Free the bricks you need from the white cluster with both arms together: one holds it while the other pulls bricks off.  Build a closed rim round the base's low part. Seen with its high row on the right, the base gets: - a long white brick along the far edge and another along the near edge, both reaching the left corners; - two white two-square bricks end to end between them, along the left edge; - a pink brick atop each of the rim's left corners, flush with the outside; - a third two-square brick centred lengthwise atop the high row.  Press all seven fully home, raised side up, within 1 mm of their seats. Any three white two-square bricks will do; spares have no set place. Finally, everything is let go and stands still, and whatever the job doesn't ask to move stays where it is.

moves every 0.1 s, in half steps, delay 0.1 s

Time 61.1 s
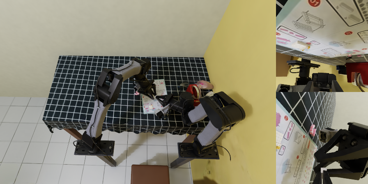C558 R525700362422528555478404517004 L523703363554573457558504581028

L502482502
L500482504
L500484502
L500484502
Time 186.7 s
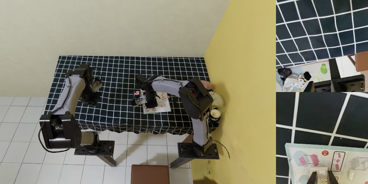C558 R516717355500600499481501598016 L437687343500600499596499472025

R494484508
R494484508
R496456504502500502500
R498428502500500502500
R498430502
R502442498
R509460490
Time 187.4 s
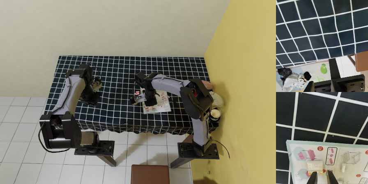C558 R514712356500600500481500598016 L437687343500600499596499472025

R509468490
R504468494
R504468496
R502468496
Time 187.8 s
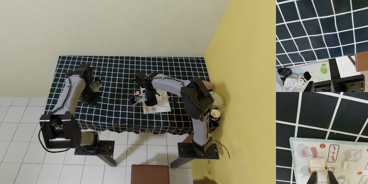C558 R515712355501600499481501598016 L437687343500600499596499472025

R502468496
R502468498
R502468498
R502468498
R502468498
R502468498
R500470500
R498478500
R500490500
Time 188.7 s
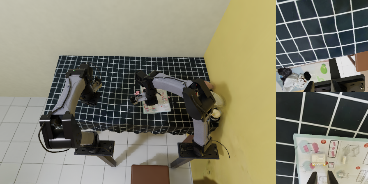C558 R515709355500600500481500598016 L437687343500600499596499472025

hold
hold
hold
hold
R496506496498498500484
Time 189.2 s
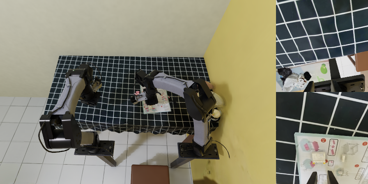C558 R515708355500600500481500598016 L437687343500600499596499472025

R494510494498498498484
R494516494
R494518494
R496518494
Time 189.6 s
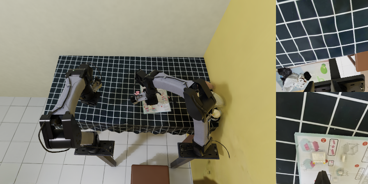C558 R515708355500600500481500598000 L437687343500600499596499472025

R496518494
R496518494
R496518494
R496518494
R496518494
R498518496
R500518498
R500518498
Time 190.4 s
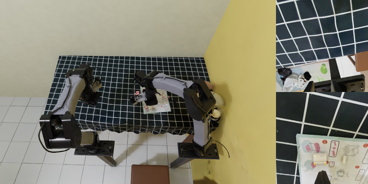C558 R515708354500600500480500598000 L437687343500600499596499472025

R500518498
R500518498
R502516498
R502514498
R502510498
R500506500
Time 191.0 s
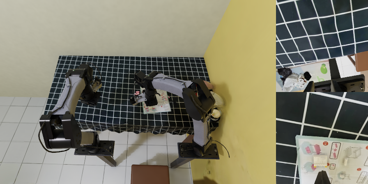C558 R515709354500600499480501598000 L437687343500600499596499472025

R500506500
R500504500
R500504500
R502504500
R500504500
R500504500
R500504500
R502504500
R502504500
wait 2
R500510500
R500514500
R500518500
R498518500
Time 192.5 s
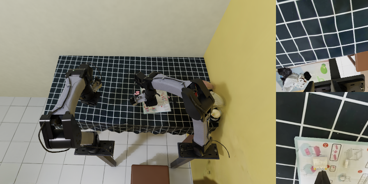C558 R515711354501600499480501598000 L437687343500600499596499472025

R498516500
R496514500
R498512500
R498510502
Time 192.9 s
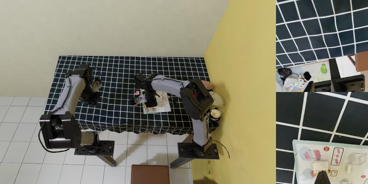C558 R515713354501600499480501598000 L437687343500600499596499472025

R498508502
R498508500
R500506500
R500504498
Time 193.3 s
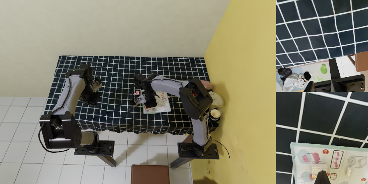C558 R514714354501600499480501598000 L437687343500600499596499472025

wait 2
R500504500
R500506500
R500506500
R500506500
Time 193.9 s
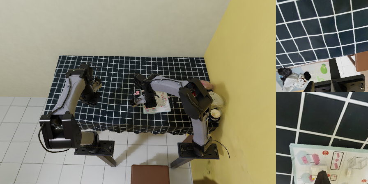C558 R514715354501600499480501598000 L437687343500600499596499472025

R500504500
R500504500
R500504498
R502506498
R502504498
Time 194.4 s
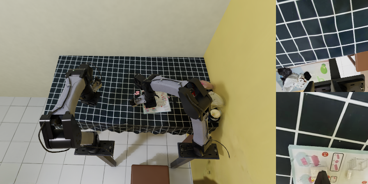C558 R514715354501600499480501598000 L437687343500600499596499472025

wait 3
R502506498498502498500
R504508496
R504510496
R506512494496500496500
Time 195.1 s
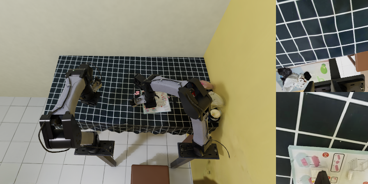C558 R514716354501600499480501598000 L437687343500600499596499472025

R506512494
R506512494
R506512494
R506512494
R506512494
R506512494
R506512494
R506512494
R506512494
R506514492
R509518490494500494500
R511522489494500494500
R511522489494500494500
R511522489494500494500
R511522489494500494500
R511522489494500494500
R511522489494500494500
R511522489494500494500
R511522489494500494500
R511522489494500494500
R511520489494500494500
R509520490494500494500
R513524487492500492500
R515530485492500492500
R515532483491500489500
R517532483491500489500
R515532483490500491500
R515532483490500491500
R515532483490500491500
R517532483490500491500
R515532483490500491500
R515532483491500489500
R515532483490500491500
R504504496498500498500
R491478510506500504500
R491478510506500504514
R491480510506500504513
R491480510506500504509
R491480510506500504500
R493480510506500504500
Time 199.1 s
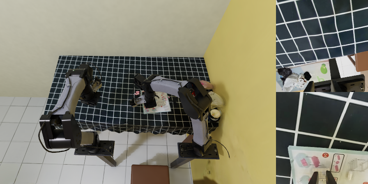C558 R514716354501600499480501598012 L437687343500600499596499472025

R493480510506500504500
R498458504502500502500
R502436498500500498500
R502438500
R502446500
R504460496
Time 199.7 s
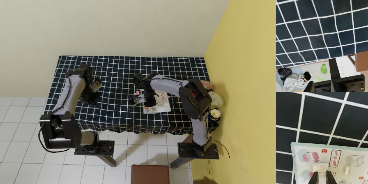C558 R514713354501600498480502598012 L437687343500600499596499472025

R504462498
R502462502
R502462502
R500462504
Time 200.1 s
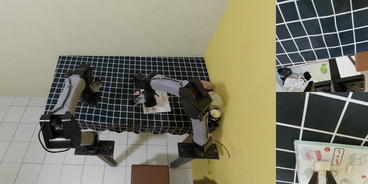C558 R514713354503600497480503598012 L437687343500600499596499472025

R500462504
R500462504
R500462504
R500462504
R500462504
R498464506
R498470506506500504500
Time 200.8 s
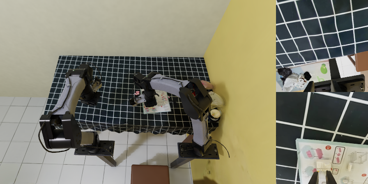C558 R515711353503600497480503598012 L437687343500600499596499472025

R498480504
R502490502
R502494502
R500494502
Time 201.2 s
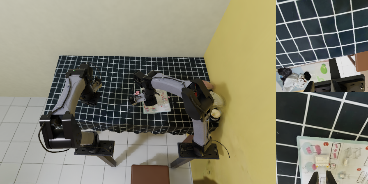C558 R514709354501600499480502598012 L437687343500600499596499472025

R500494502
R500494502
R500494502
R500494502
R500494502
R500494502
R500494502
R500496502
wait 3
R500500502500516500500
R500500500500534500500
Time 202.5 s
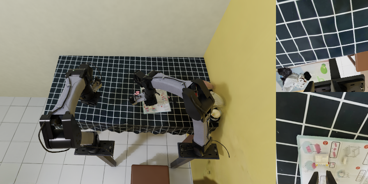C558 R514708354501600499481501598012 L437687343500600499596499472025

R500500500500546500500
R500500500500554500500
R500500502500558500500
R500500500500560500500
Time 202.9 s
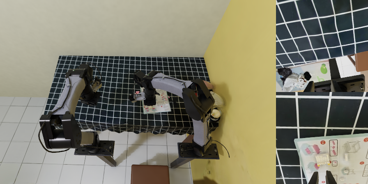C558 R514708354501600499501501600012 L437687343500600499596499472025

R500500500500560500500
R500502500500560500500
R500502500500560500500
R500502500500560500500
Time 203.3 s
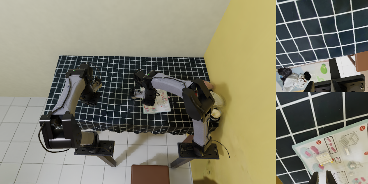C558 R515708354501600499529501596012 L437687343500600499596499472025

R498502500500560502500
R498502500500560502500
R498502500500560502500
R498502500500560502500
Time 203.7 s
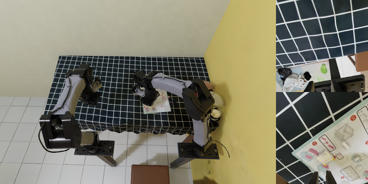C558 R515708354501600499555500584012 L437687343500600499596499472025

R500504500500562502500
R500504500500562502500
R500504500500562502500
R500506500500562502500
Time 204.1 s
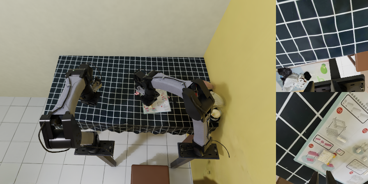C558 R515708354501600499576500565012 L437687343500600499596499472025

R500506500500560502500
R498508498500560502500
R500510498500560502500
R500514498498560502500
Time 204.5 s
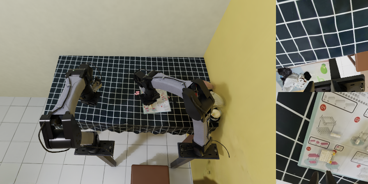C558 R515708354501600499591499541012 L437687343500600499596499472025

R500514498498544502500
R500514498498528502500
R500514498498516502500
R500514498498508502500
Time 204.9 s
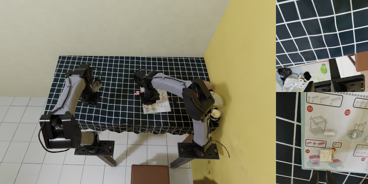C558 R515708354501600499597499522012 L437687343500600499596499472025

R500514498
R500514500
R500514498
R500514498
R500514498
R500514500
R500514498
R500514500
R500514500
R500514500
R500514500
R500514500
R500514500
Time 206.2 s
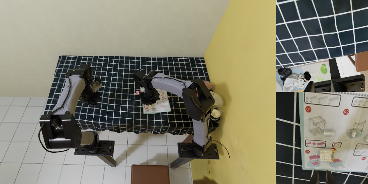C558 R515708354501600499598499520012 L437687343500600499596499472025

R500512498
R498508500
R498506500
R498504500
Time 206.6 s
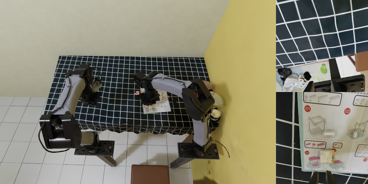C558 R515709354501600499598499520012 L437687343500600499596499472025

R498504500
R500504500
R500504500
R500504498
R500510500
R500516500
R502522502
R502524502
R500524502
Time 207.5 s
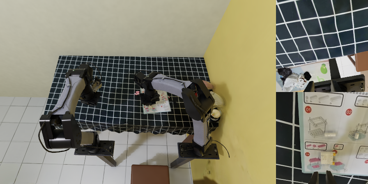C558 R514710354500600500598500520012 L437687343500600499596499472025

R502526502
R502526502
R504528500
R504526500
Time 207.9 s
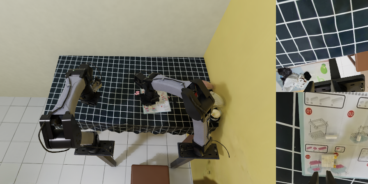C558 R514711354499600501598501520012 L437687343500600499596499472025

R504528498
R504526498496498496500
R504524498496498496500
R504524498496498496500
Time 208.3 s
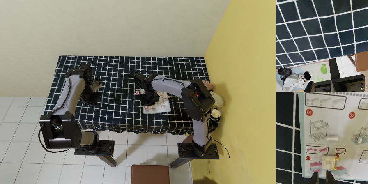C558 R514712354499600501598501520012 L437687343500600499596499472025

R506522498496498496500
R506522498496498496500
R506522498494498494500
R506520498496498496500
